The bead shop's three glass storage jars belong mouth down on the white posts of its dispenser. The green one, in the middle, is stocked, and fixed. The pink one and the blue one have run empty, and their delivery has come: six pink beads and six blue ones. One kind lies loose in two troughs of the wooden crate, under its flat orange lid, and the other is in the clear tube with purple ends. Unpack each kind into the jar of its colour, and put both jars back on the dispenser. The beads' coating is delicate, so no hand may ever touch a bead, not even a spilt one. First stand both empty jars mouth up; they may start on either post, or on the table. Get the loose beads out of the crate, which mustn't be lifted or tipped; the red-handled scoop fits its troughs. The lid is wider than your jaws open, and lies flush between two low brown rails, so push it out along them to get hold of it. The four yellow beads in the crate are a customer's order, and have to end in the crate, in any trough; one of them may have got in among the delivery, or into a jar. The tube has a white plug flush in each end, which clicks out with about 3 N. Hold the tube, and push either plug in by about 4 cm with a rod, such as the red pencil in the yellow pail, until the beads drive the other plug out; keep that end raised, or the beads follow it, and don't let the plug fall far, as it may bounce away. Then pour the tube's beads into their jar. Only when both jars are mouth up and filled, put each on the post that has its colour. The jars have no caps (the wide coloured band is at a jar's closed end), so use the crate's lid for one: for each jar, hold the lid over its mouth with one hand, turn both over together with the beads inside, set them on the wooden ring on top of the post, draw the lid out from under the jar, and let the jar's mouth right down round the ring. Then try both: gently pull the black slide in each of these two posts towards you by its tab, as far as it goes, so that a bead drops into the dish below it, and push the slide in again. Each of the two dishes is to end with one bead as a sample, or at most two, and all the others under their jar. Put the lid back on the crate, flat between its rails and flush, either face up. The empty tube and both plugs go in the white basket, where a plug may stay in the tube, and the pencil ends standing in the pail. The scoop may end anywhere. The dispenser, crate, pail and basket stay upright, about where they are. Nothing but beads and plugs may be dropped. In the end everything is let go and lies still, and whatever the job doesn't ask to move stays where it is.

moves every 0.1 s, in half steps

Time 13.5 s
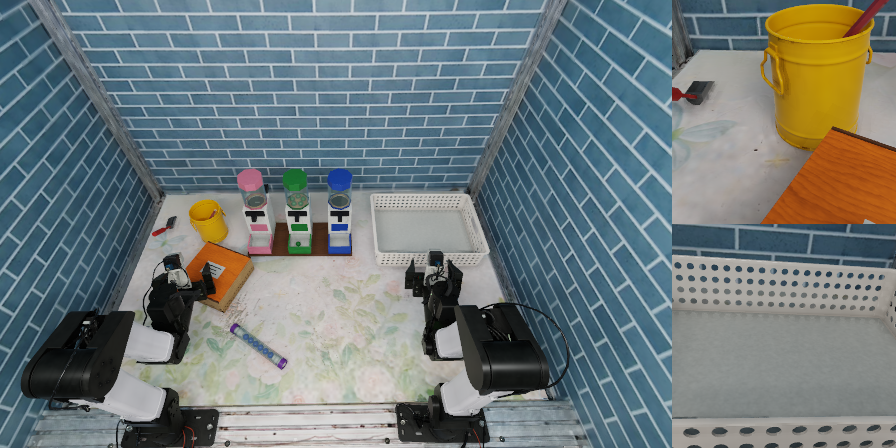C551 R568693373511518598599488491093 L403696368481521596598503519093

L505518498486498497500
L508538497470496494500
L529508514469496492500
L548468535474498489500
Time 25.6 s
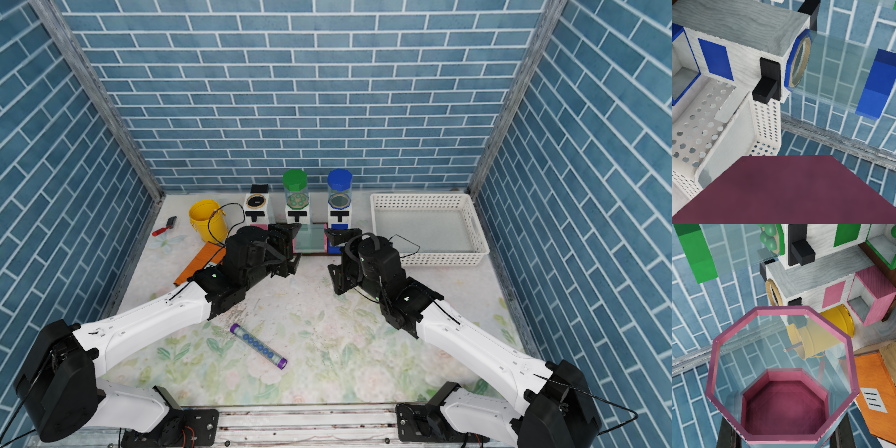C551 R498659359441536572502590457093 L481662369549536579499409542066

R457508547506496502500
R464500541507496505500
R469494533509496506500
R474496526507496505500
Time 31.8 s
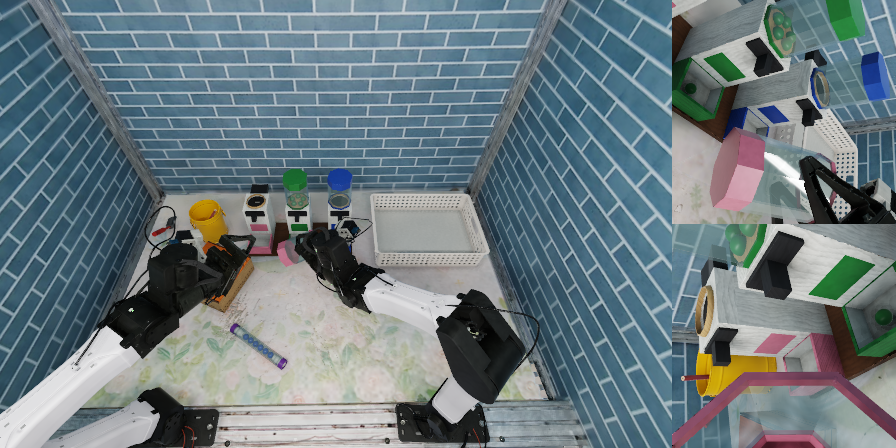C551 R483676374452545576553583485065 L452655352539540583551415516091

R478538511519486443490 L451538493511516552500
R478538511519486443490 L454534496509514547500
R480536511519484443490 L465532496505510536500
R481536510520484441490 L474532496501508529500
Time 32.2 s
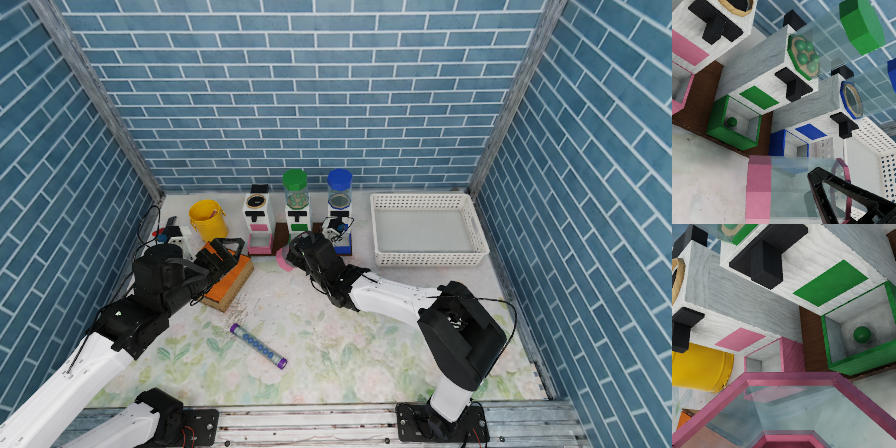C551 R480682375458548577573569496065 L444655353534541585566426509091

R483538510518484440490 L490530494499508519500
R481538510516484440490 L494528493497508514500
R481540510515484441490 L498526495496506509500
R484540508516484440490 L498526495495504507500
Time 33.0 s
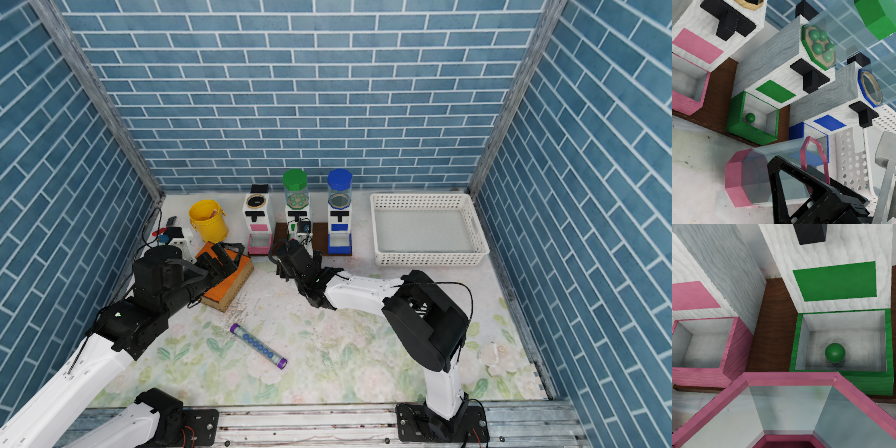C551 R474691378470553580594528517065 L443658352534544583571430508091

R482540508510486448490 L500508500
R479538509511488453490
R485540505506490464490
R491540501503494471490
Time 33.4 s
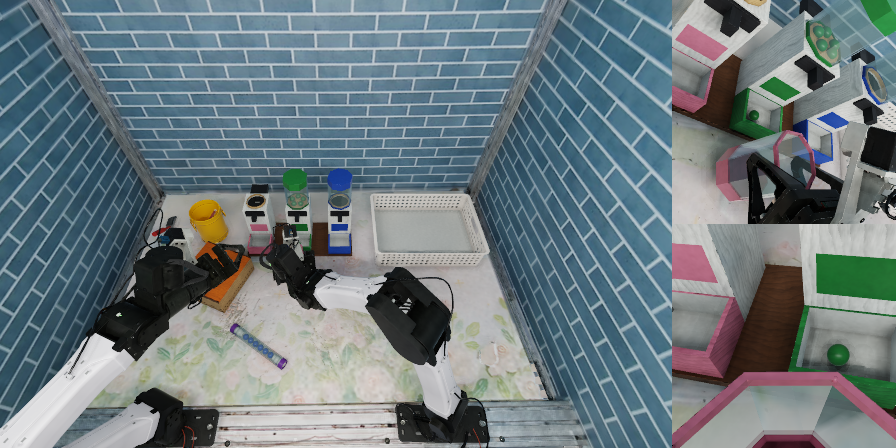C551 R470696379475553581597509524065 L443659352534545583572431508091

R496536500502496479490
R495530502502498484490
R493522501501498487490
R496522500500498489490
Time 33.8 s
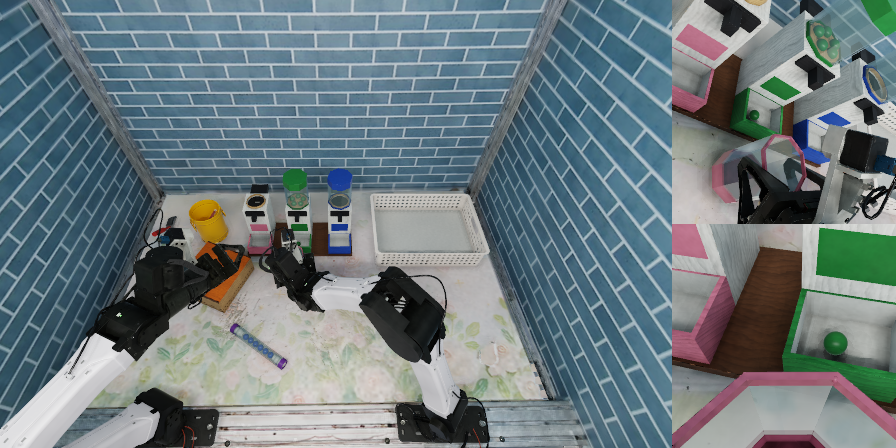C551 R470701379477555580597502526065 L443659352534545583572431508091

R496522498499498491490
R496524498499498491490
R499526497499500491490
R500526496497500490490
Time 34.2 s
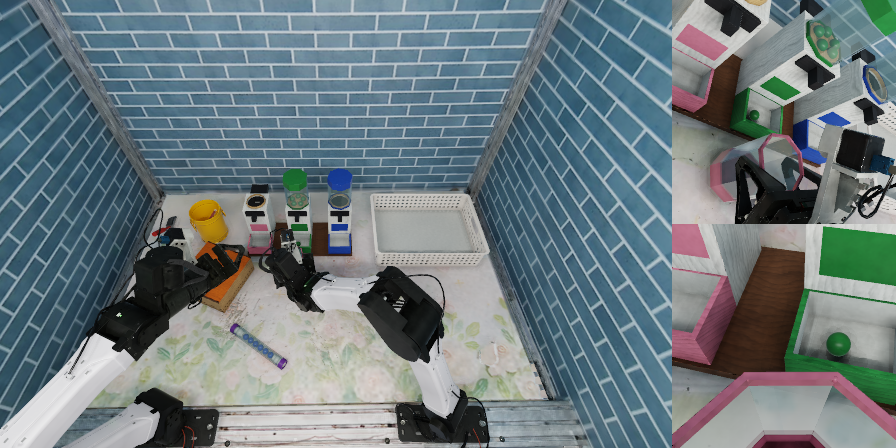C551 R470701380477554581596502526065 L443659352534545583572431508091

R500524496497500490490
R500522496497500490490
R500522496497500490490
R500522496497500490490
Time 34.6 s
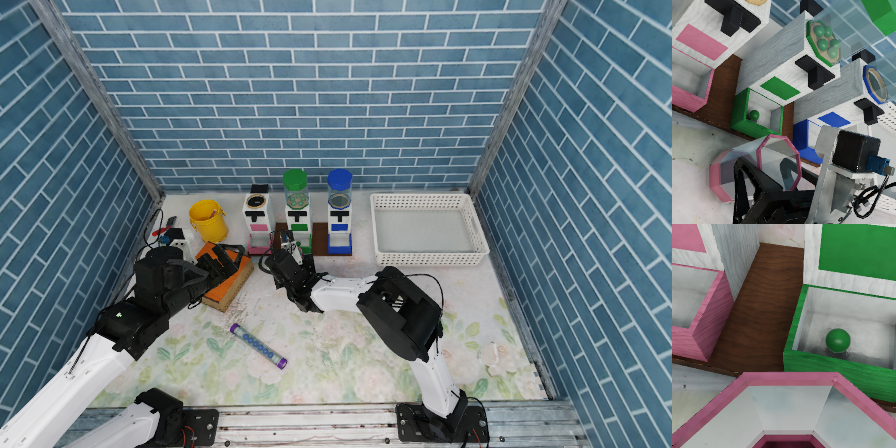C551 R470702379478555581597501526065 L443659352534545583572431508091

R500516496497498490490
R502512496499498493490
R502512496498498495490
R502512496
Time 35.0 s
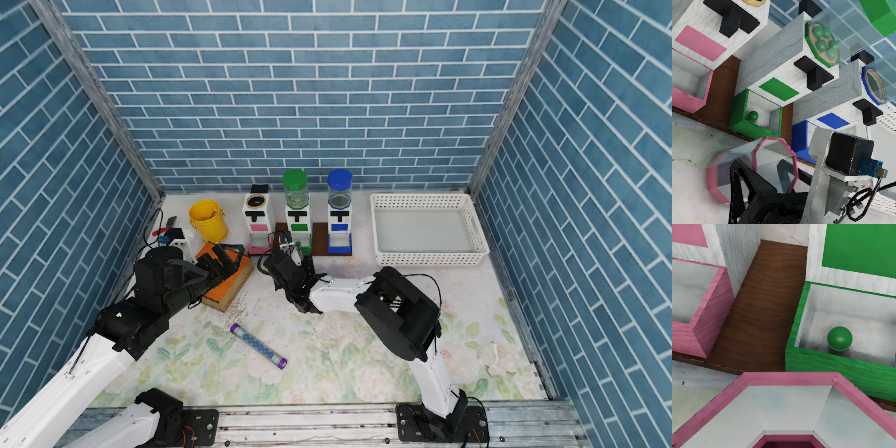C551 R470703379478554581596499526065 L443659352534545583572431508091

R503510497
R503510497
R503510497
R503510497
R503510497
R503510497
R503510497
R503510497
R503510497
R503510499
R503510499
R503510497
R503508497
R503510497
R503508499
R503508499
R502508496496500498528
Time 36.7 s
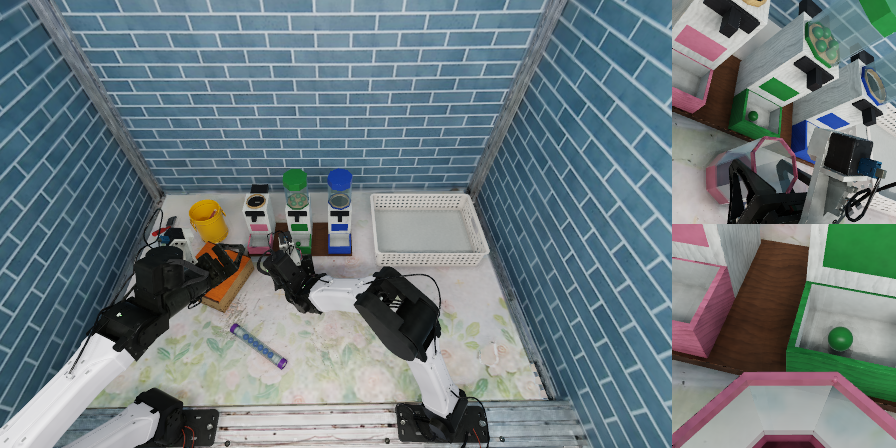C551 R470703379478554581596499526065 L443659352534545583572431508091

R500508496496500498528
R501506498498500499522
R496480505504500506500
R492464510509502510500
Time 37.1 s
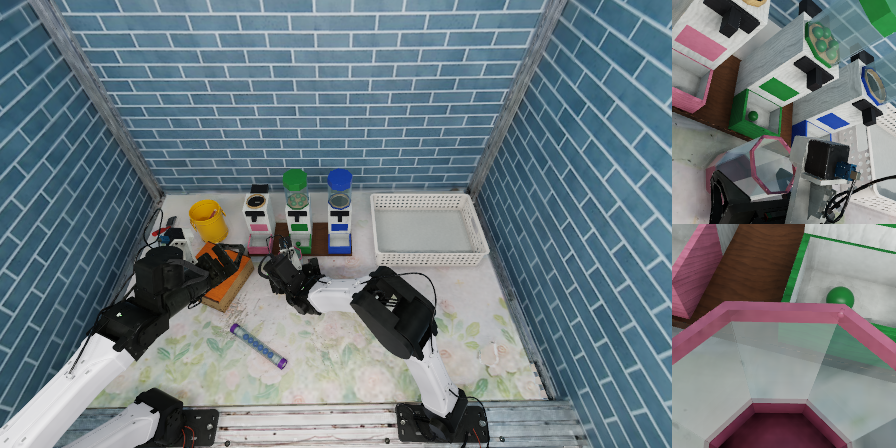C551 R471709378481560578596495527092 L443659352534545583572431508091

R491464507509500510500
R492464510509502510500
R502464496506504507500
R511464483503506503500
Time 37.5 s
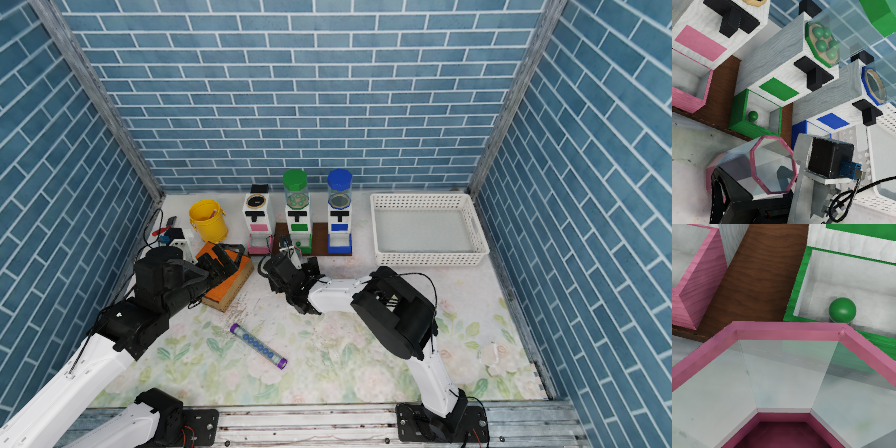C551 R470706378480558579596497527092 L443659352534545583572431508091

R523456460
R530456437500504496500
R525470443499504493500
R529458456499506493500
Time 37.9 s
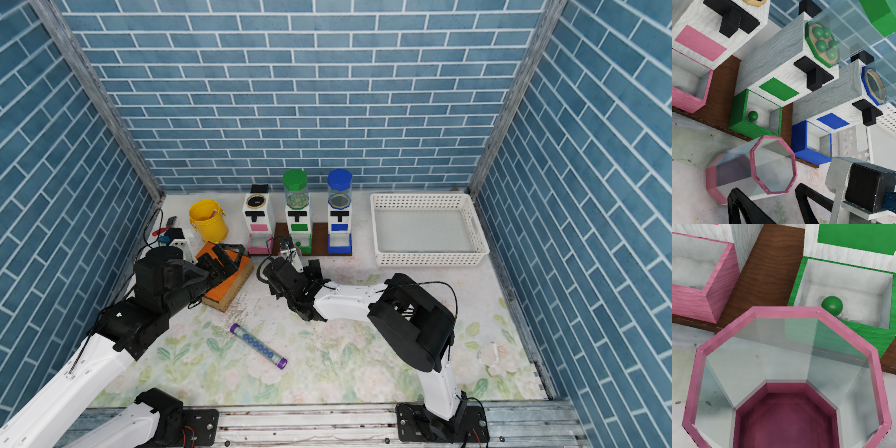C551 R472699371478557579596498527092 L443659352534545583572431508091

R539446468497510490500
R556428495499518491500
R563410521501522492500
R569404552502530494500
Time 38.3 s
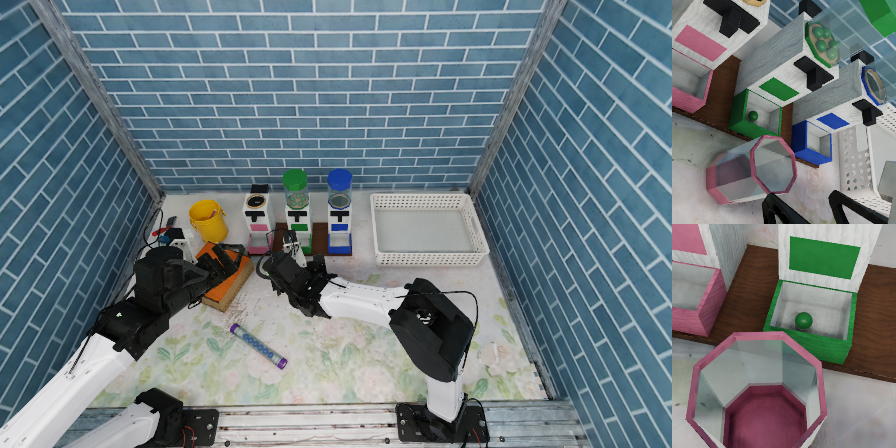C551 R477687370483557581597498522092 L443659352534545583572431508091

R579406571504534495500
R593412579503538493500
R595418575501536492500
R588416575501536492500
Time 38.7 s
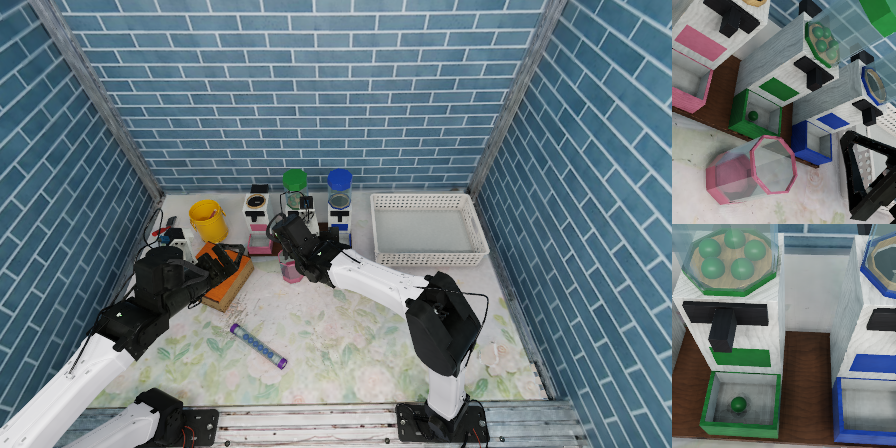C551 R488671384496553584600499505092 L443659352534545583572431508091

R584420575501534492500
R576434574499532491500
R571454570497530490500
R555478555496524490500
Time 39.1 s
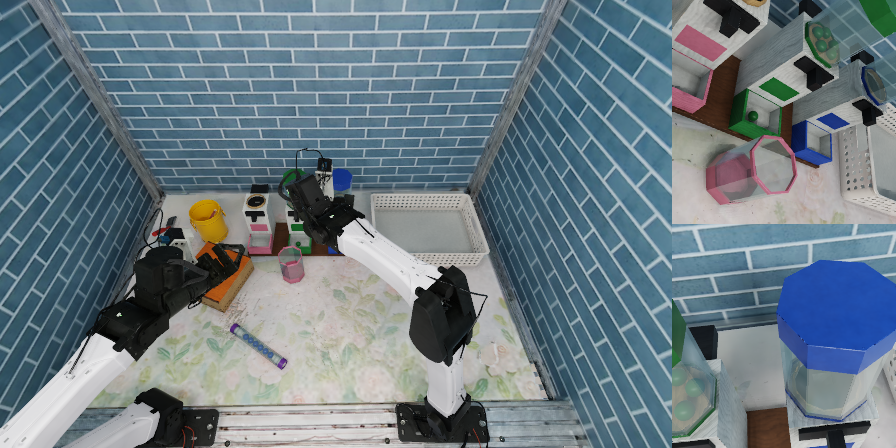C551 R496655396506549587600503492092 L443659352534545583572431508091

R542492539495520491500
R527508519493512491500
R518518509493508491500
R516522504493506491500
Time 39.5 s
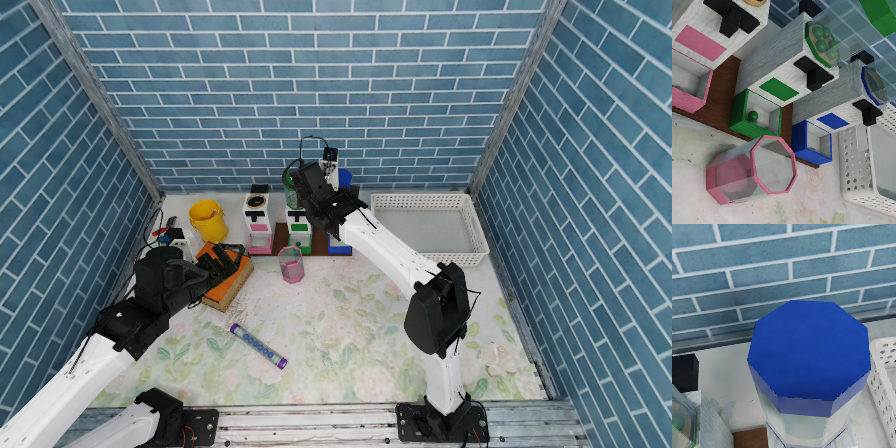C551 R500651401511549587599503486092 L443659352534545583572431508091

R513522505495506491500
R513520505495506491500
R512520507495506491500
R510516506496506494500
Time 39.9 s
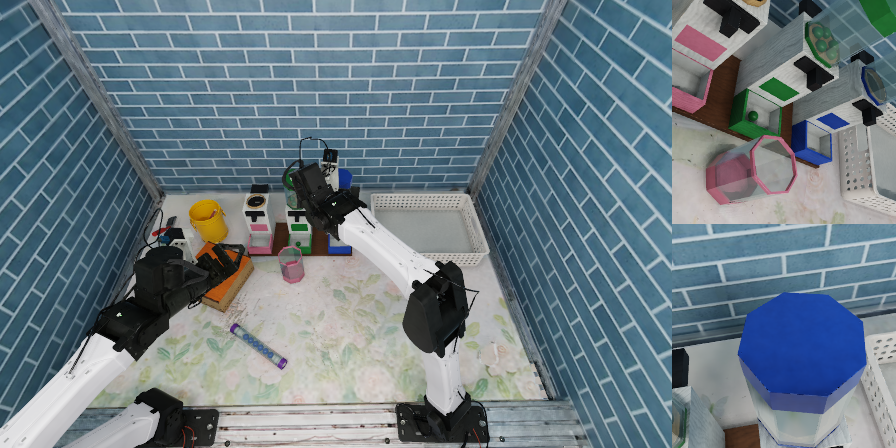C551 R501653401512550586599500486092 L443659352534545583572431508091

R507508503497504497500
R504500500
R502496501
hold
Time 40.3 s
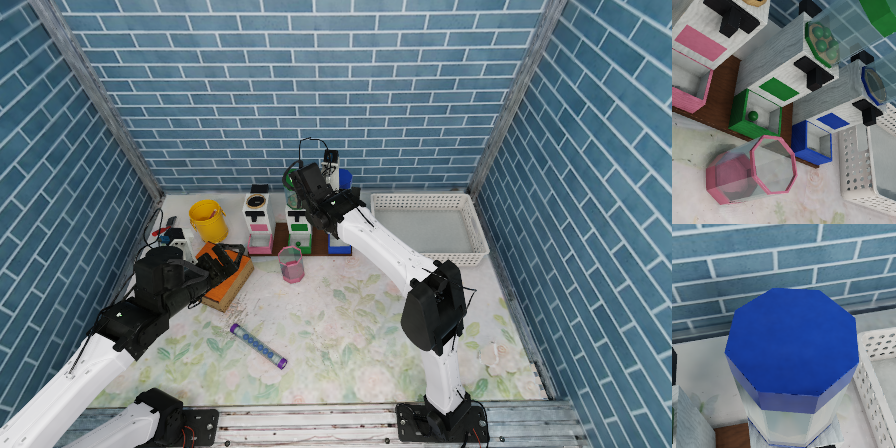C551 R502654401515551585599498484092 L443659352534545583572431508091

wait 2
R501502507502504501500
R503506514502506501500
R504514534502508501500
R504522549502510501500
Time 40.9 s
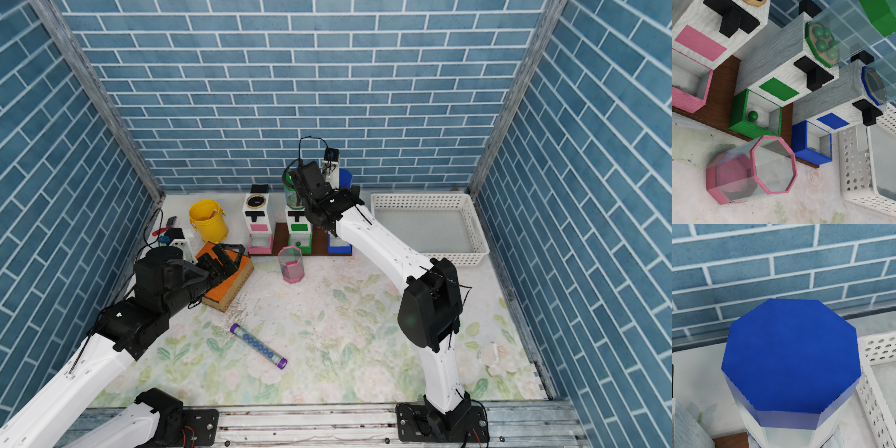C551 R502654403516550585598499481092 L443659352534545583572431508091

R506528561500508500500
R507532561500506500500
R510532554
R509528547
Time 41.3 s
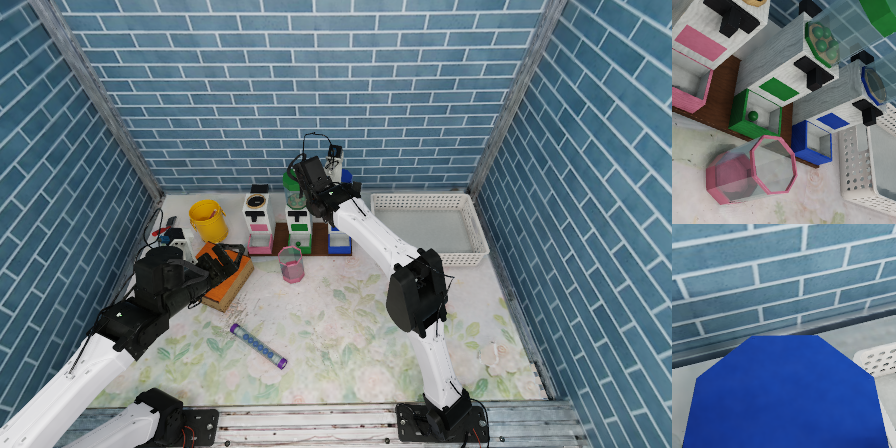C551 R505661414523550583597498475092 L443659352534545583572431508091

R504520538502498501500
R495514535
R489508526501494503500
R488506519501494503500
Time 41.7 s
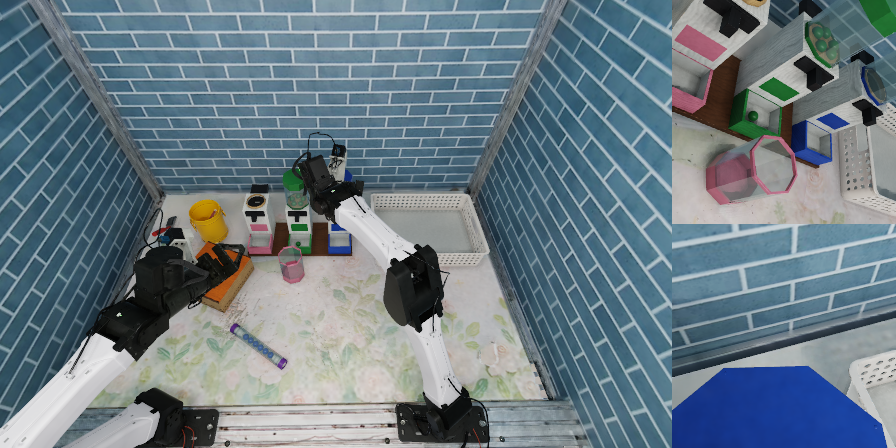C551 R507663418524550583596498473092 L443659352534545583572431508091

R487504512501492503500
R487504505499492502500
R487504505499492502500
R487506505499492502500
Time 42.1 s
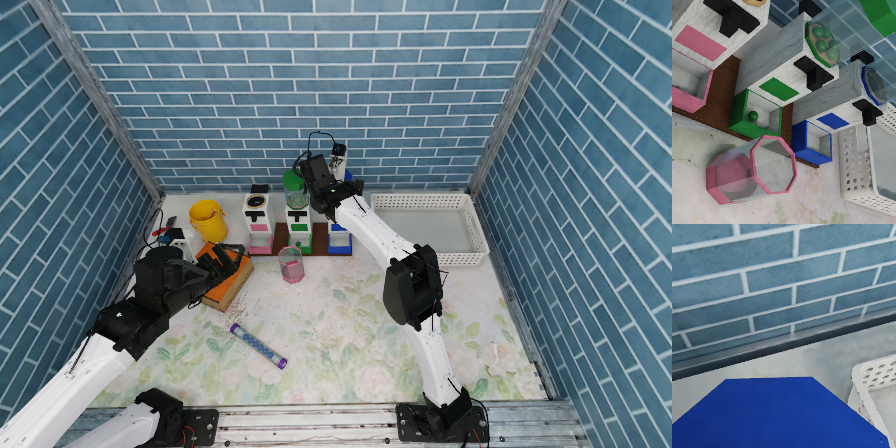C551 R507663419524550583596498473092 L443659352534545583572431508091

R488504504499492502460
R490504504499494502460
R493506501499496502468
R498506499498500499477
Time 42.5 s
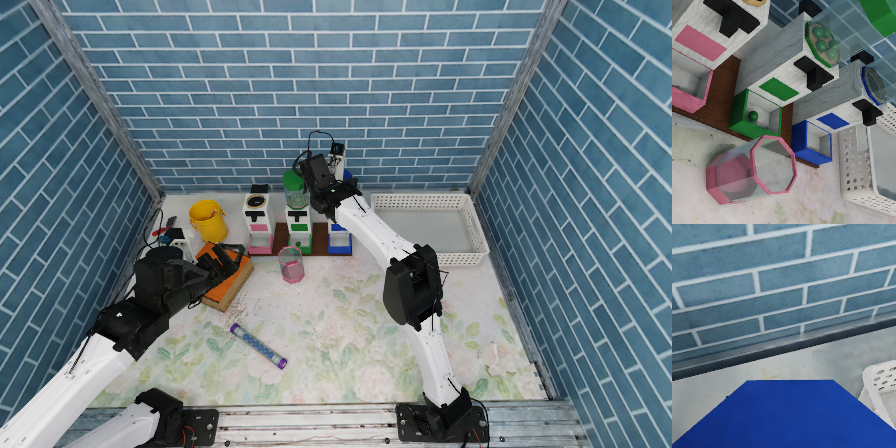C551 R505663420521550584597499476065 L443659352534545583572431508091

R500506500498500499477
R500506500500500500477
R500502500 L506496500498498488500
R501496498 L512490503496494477500
R502486496503500503490 L526488504493492465500
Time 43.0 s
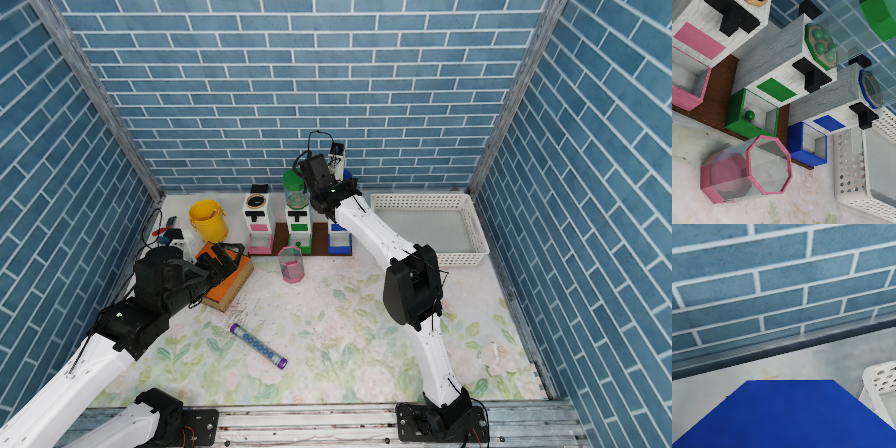C551 R505663420521550584597499476065 L444659352534544583568427511091

R503474493 L539488505489492457500
R506462491507500505490 L550488503487492452500
R507450488508500507490 L552486504484492448500
R505436487513500512490 L554482505483492446500
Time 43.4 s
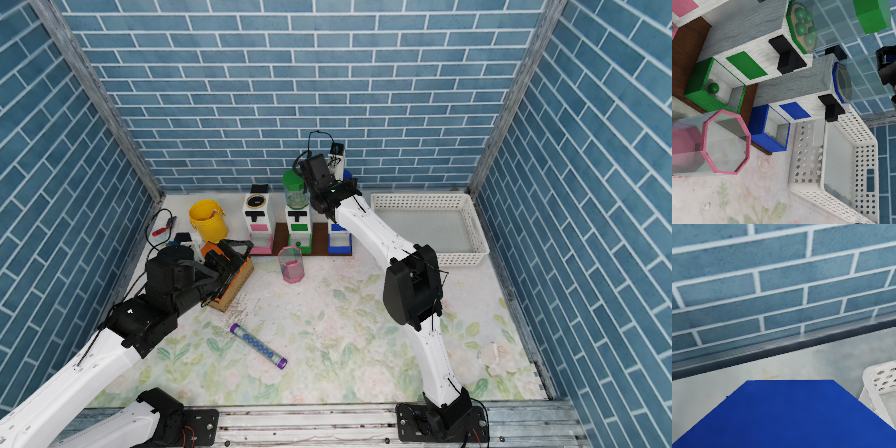C551 R505663420521550584597499476065 L451659352541542581551416519091

R506422485517500518490 L554480505481490445500
R500414478521502528490 L554476505482490443500
R495406474524502538490 L554472505482490443500
R488410461525502551490 L553468507482490443500
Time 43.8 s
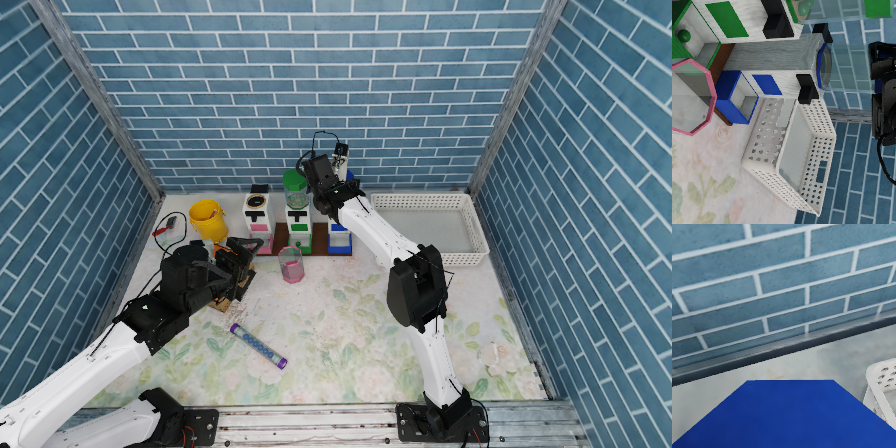C551 R507662419519550585597506475065 L460659352548541578528409531091

R484414450524502557490 L555468507481492445500
R474424437522500563490 L553468507483492452500
R462432435520496568490 L550466505486494455500
R455444436517496570490 L542464504491496464500
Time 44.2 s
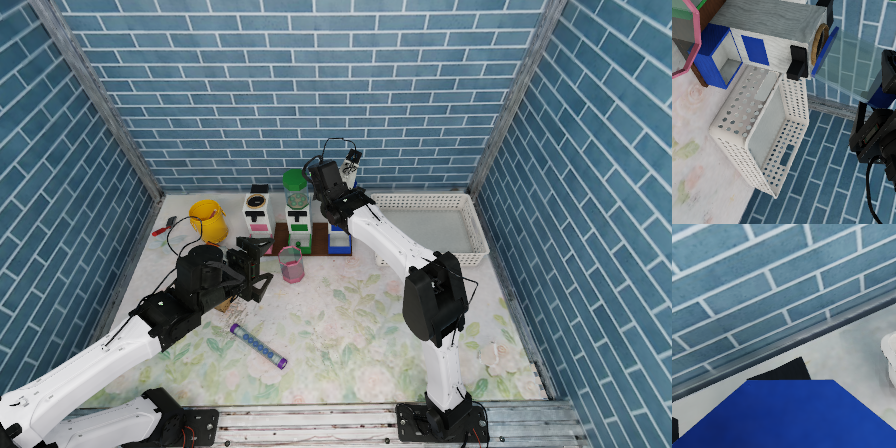C551 R507660411509549587592529473065 L467660352554540575509410542091

R456450439515496569490 L528466505496496472500
R460454440513498568490 L519466506499498482500
R460456440513498568490 L513468505503498488500
R461450441513498570490 L509468504504498491500
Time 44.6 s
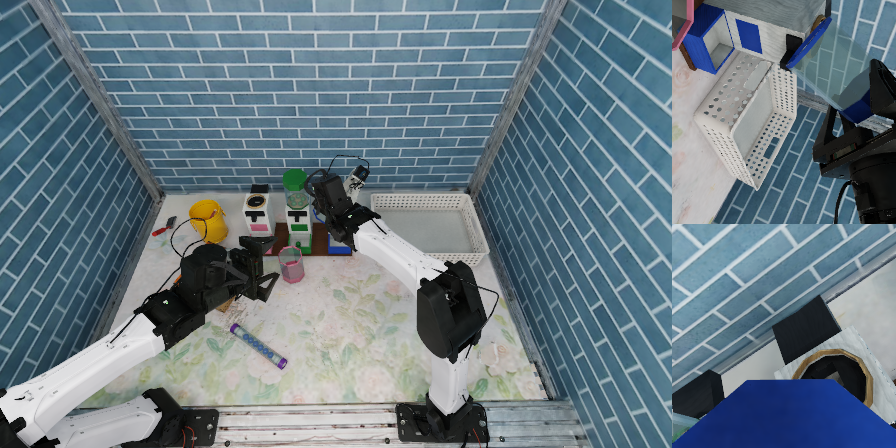C551 R503664403497551586581552472065 L469659353555538574502411545091

R463444442513498570490 L507472503505500493500
R463438442512500572490 L505472504505500493500
R464432444512500572490 L505472504504500495500
R464428444510500571490 L505476504504500495500
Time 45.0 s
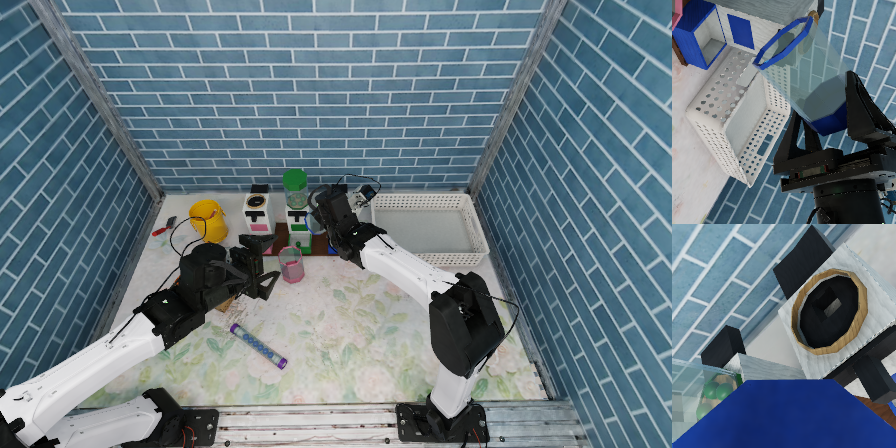C551 R500667395486552584567568470065 L470658353556537574501410544091

R464430444508498570490 L504484502
R464434444505498571490
R465438443504498571490
R463440442504498571490
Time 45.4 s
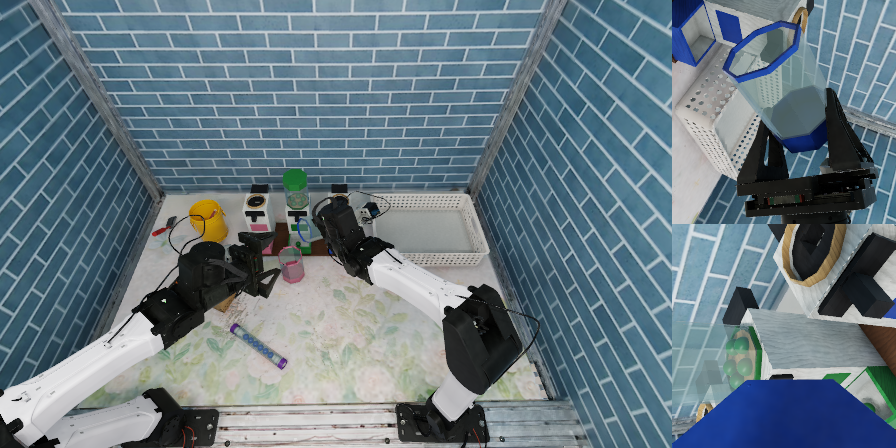C551 R497668386472550582544583465065 L470655353556535575499410543091

R463438442502498570490
R464438444501496567490
R467434450501496561490
R471432460504496554490
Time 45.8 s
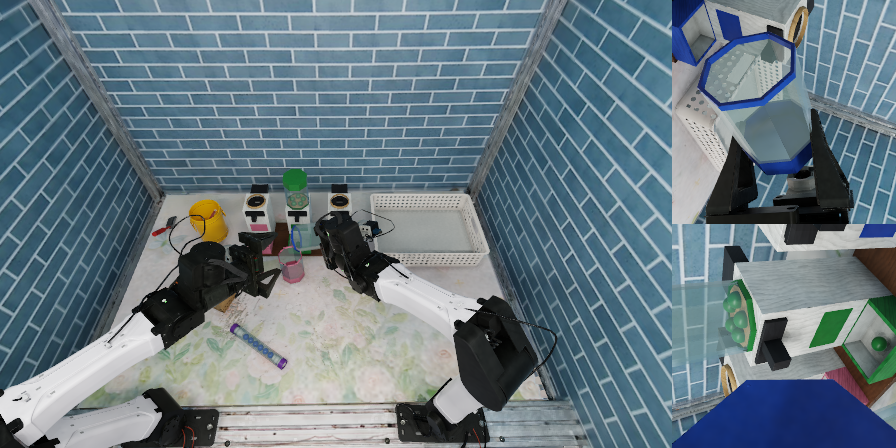C551 R494670378461548579523588458065 L470656353556535575499410543091

R476434464505496545490
R480438470506496539490
R483440472508496533490
R483440474509496530490
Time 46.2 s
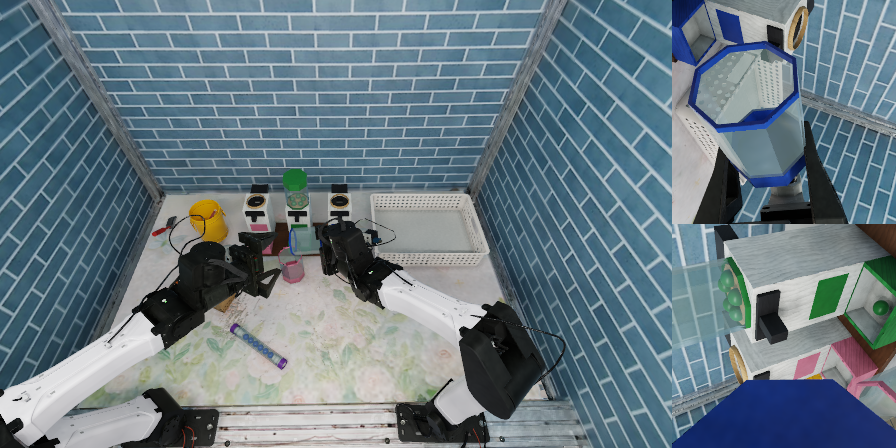C551 R493670375455546577514588455065 L470656353556535575499410543091

R482440475510496528490
R484440476509498525490
R486442477509498525490
R489442480511498522490
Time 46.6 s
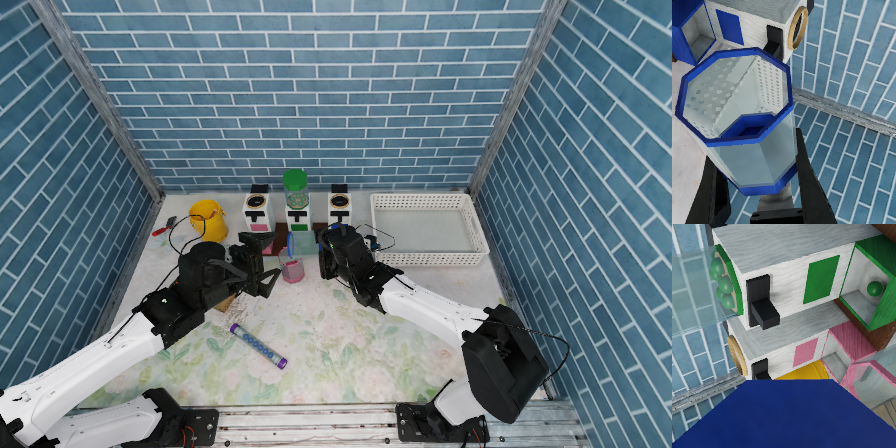C551 R492671372452545575508588452065 L470655353556535575499410543091

R491440485511498520490
R489438489515498517490
R490436492515498517490
R490436492516498515490
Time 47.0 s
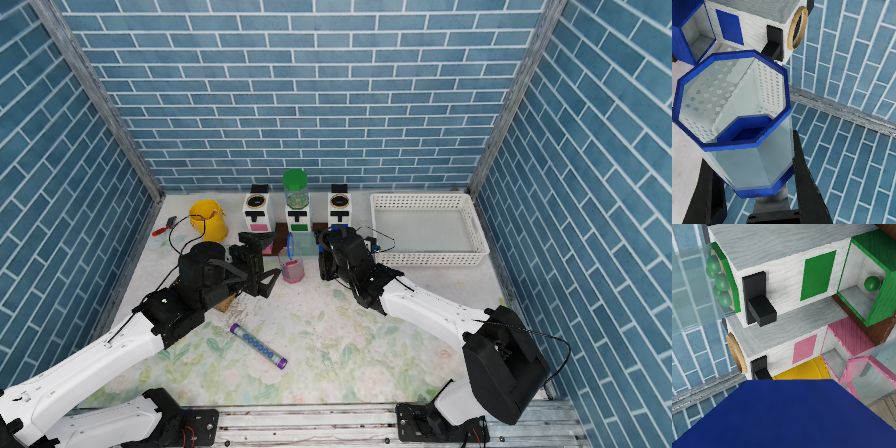C551 R492671371452545575507588452065 L470655353556535575499410543091

R491438490516498515490
R492444493512498513490
R495464496509498510490
R497488501
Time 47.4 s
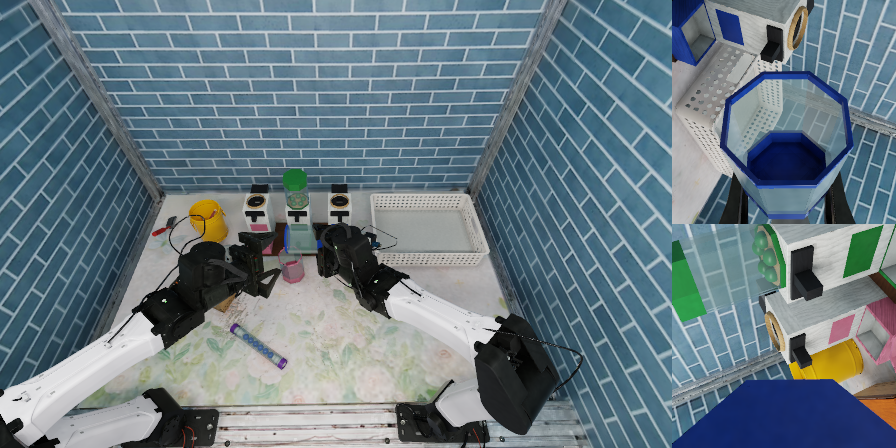C551 R491663370448537577502591458065 L470655353556535575499410543091

hold
R500506500
R500508500
R500508500
R500508500
R500506500
R501506503
R501504503
R499504502
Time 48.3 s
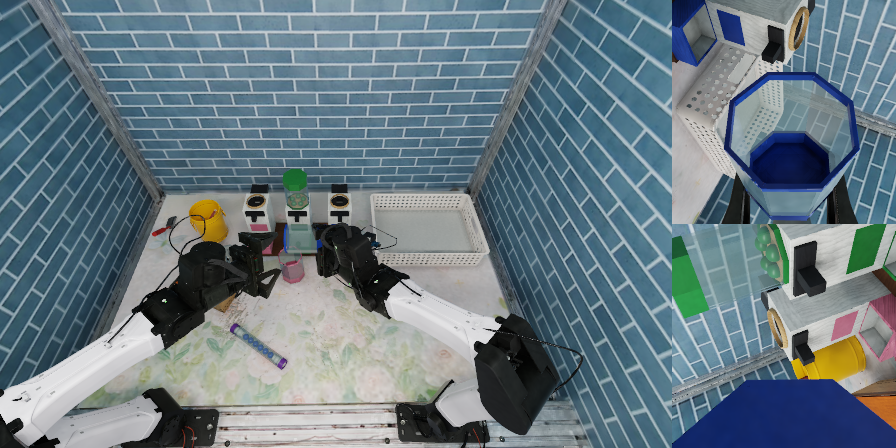C551 R490663370447536577501591458065 L470656353556535575499410543091

R501504503
R501504503
R501504503
R500504500
R500504500
hold
R499504502
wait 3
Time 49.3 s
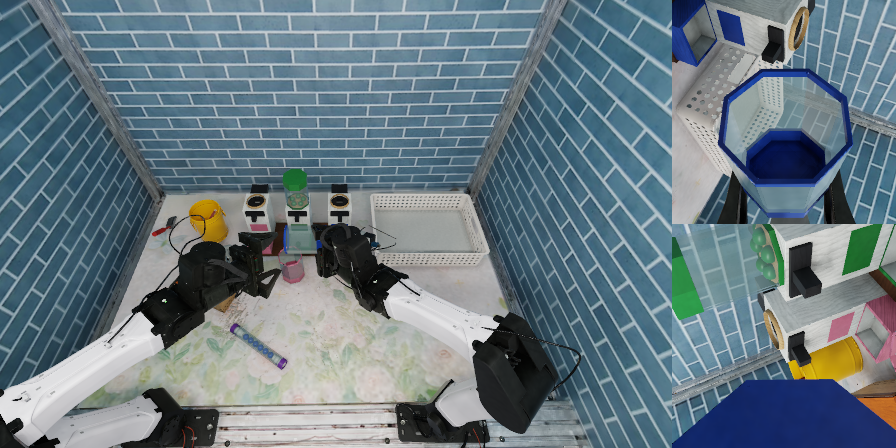C551 R490664370448537577502591458065 L470656353556535575499410543091

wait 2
L505496509504500500500
L510492519508498497500
L521500534508498497500
L528500548510498497500
L535504553509500499500
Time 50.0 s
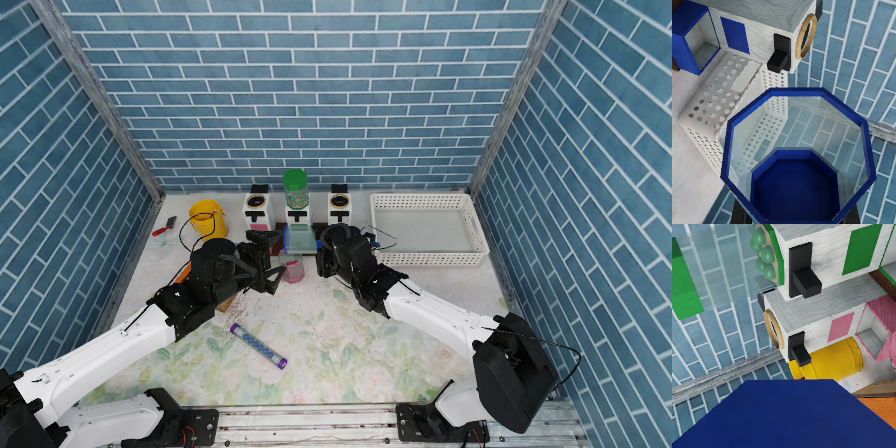C551 R490664370448537577502591458065 L473659358555537575500410544091

L533502552510500497500
L528496544510500497500
L516488530510500496500
L512486524510500496500
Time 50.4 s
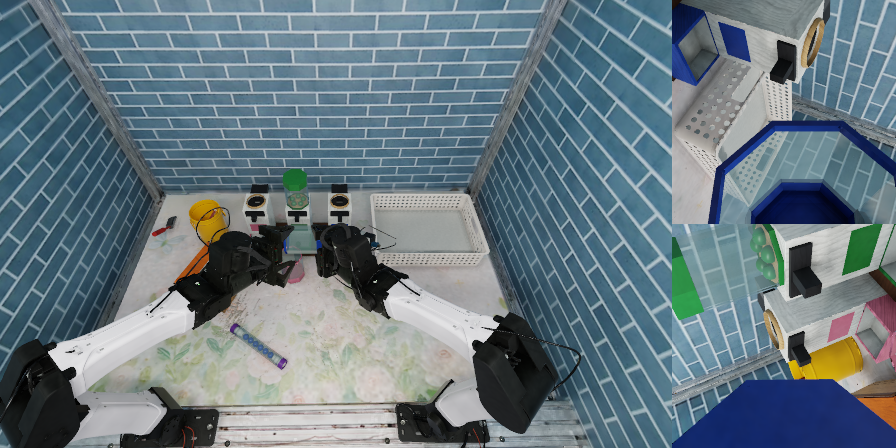C551 R490664370448537577502591458065 L477663363555538575501410544091

L510488523508500497500
L514492525507500499500
L512496524
L509496521
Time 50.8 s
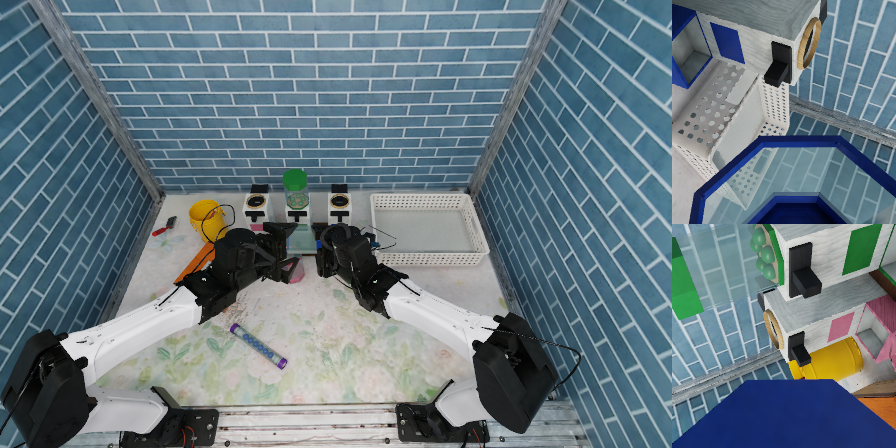C551 R490664370448537577502591458065 L480663366555537575501410544091

L504494517
L507492516
L507494516505500498500
L506494517
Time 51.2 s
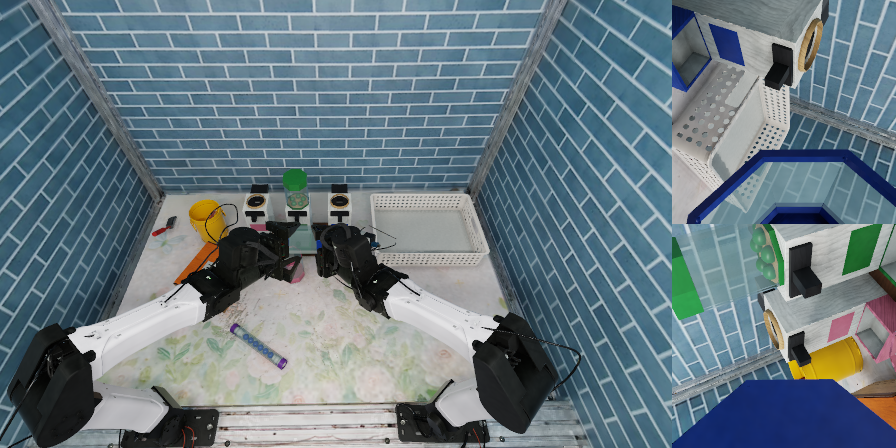C551 R490664370448537577502591458065 L481664368555537575501410543091

L503494514
L503492510
L501490507505500498460
L501490507505500498460
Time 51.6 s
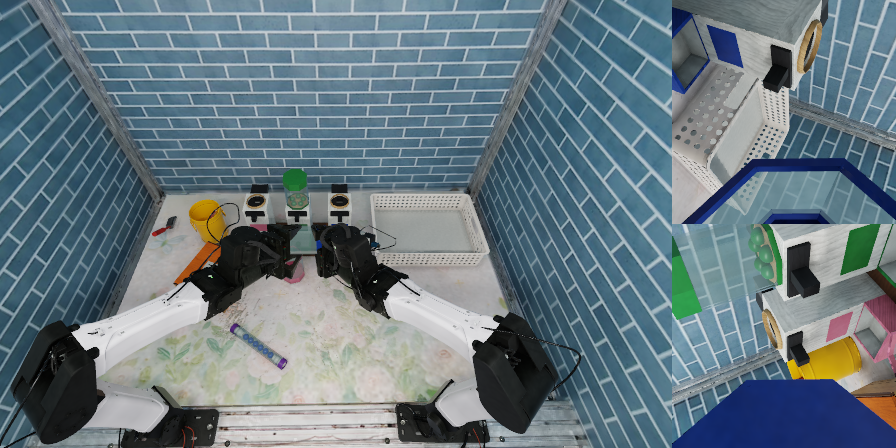C551 R490664370448537577502590457065 L481664368555537575501410543073

L500492506504500500468
R502494501 L500496506503500499477
R502496501 L500496504503500499476
R502496501 L501496503503502499476
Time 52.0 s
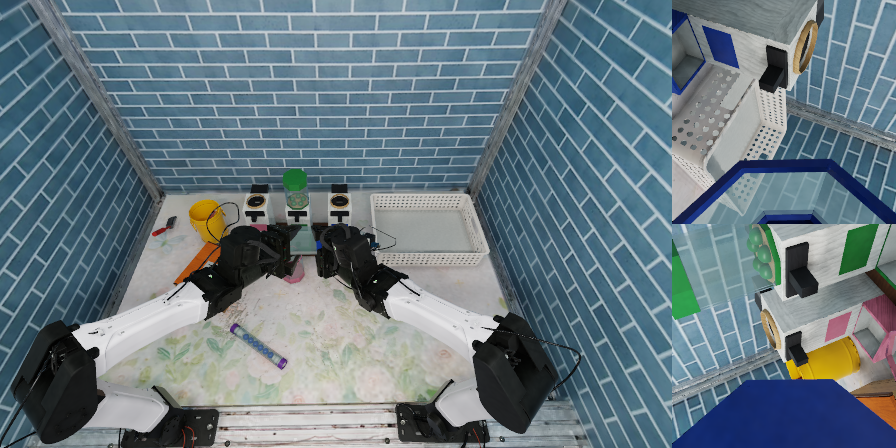C551 R490664370448537577502590457065 L481664369555536576501409543066

R500496500 L502496501
R500496500 L501498503
R500496500
R500496500
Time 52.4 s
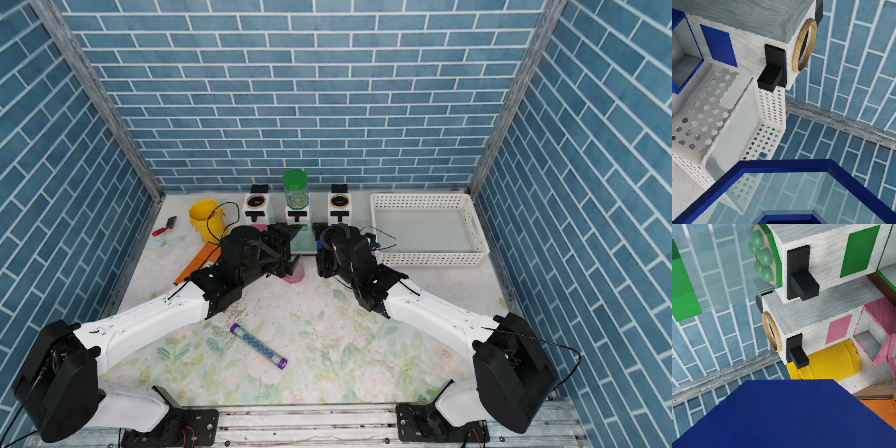C551 R490664370448537577502591458065 L481664369555535575501409542066

R498496499
R498496499
R499498497
R497498497
R497498497
hold
R498498499500500500528
